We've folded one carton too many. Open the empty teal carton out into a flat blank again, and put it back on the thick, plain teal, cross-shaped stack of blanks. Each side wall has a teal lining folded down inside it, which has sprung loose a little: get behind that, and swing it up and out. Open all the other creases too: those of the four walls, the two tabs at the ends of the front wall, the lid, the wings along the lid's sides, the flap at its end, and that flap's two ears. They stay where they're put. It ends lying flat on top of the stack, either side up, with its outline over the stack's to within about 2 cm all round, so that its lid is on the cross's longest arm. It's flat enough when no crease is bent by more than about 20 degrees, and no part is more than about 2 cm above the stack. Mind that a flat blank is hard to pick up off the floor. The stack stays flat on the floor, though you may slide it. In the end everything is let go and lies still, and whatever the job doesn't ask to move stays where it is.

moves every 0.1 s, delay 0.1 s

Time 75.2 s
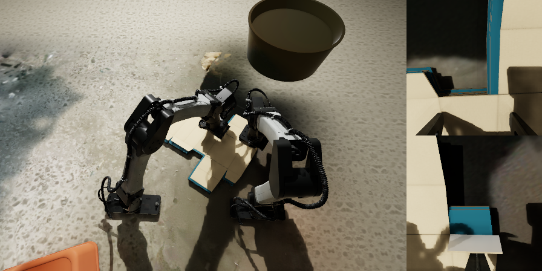C561 R547700350507599510583500444000 L511705370513598512580497441069

R509504518504501498500 L488507503501496505500
R508505517505501498500 L487507503501496505500
R509506515504502498500 L487507503501496505500
R508507513503502498500 L488507503501496505500
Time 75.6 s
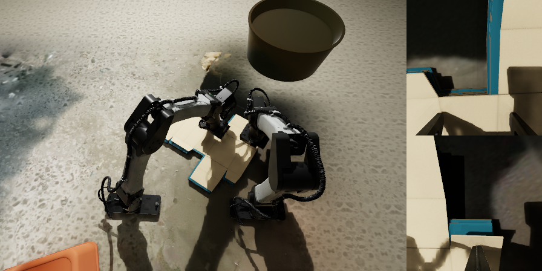C561 R549702354507599512583501444000 L511705370513598513580497441069

R508509510502502498500 L487507503501496505500
R508508508502502498500 L487507503501496505500
R507506506502502498500 L487507503501496505500
R507504504501502498500 L487507503501496505500
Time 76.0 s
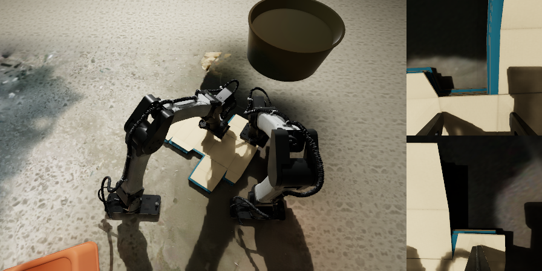C561 R549704356507599514583502445000 L511705370513598513580497441069

R507504502 L488507503501496505500
R507505500 L487507503501496505500
R506505501500502498500 L487507503501496505500
R506504500 L487507503501496505500
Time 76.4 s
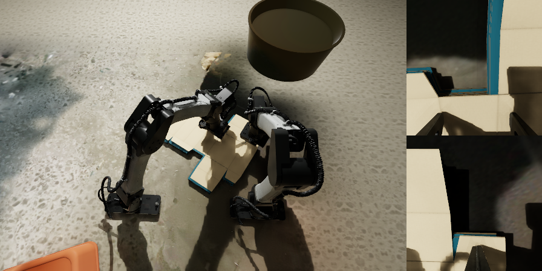C561 R550704356508599514583502444000 L511705370513598513580497441069

R504503500 L487507503501496505500
R504502499 L488507503501496505500
R502501499 L487507503501496505500
R502501498 L487507503501496505500
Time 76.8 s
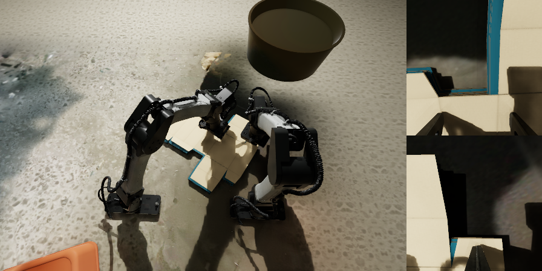C561 R550704357509599515583501444000 L511705370513598513580497441069

R501501498 L487507503501496505500
R500501498 L487507503501496505500
L488507503501496505500
L487507503501496505500
L488507503501496505500
L487507503501496505500
L487507503501496505500
L484493502501496505500
L481479500501496505500
L467478497499496506494
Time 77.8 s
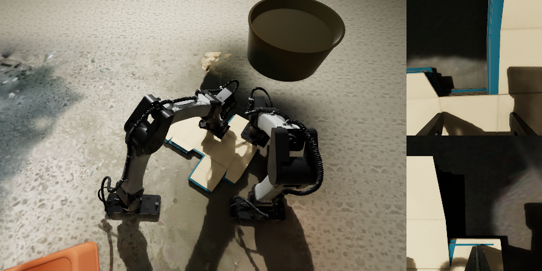C561 R551705357509598515582501443000 L511705369513598512581497441069

L454478494498497506494
L454478497500497503500
L454480496500499503494
L456483495500501502494
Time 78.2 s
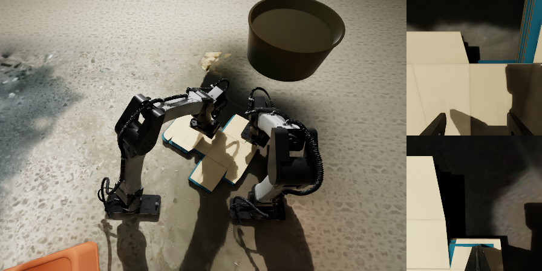C561 R551705357509598515582501443000 L497702367506599508583499445061

L460485494500502502500
L457486493499502502492
L457486493499502502492
L459486493498502502500
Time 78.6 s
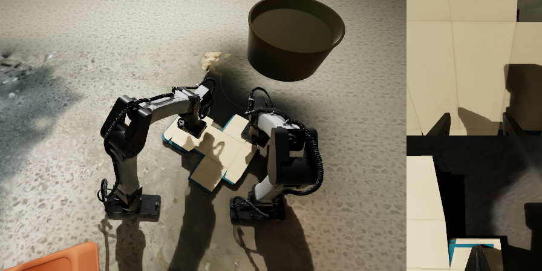C561 R551705357509598515582501443000 L486701365503600505583500445053

L461488492
L462491491
L462495489
L463497491502502499500
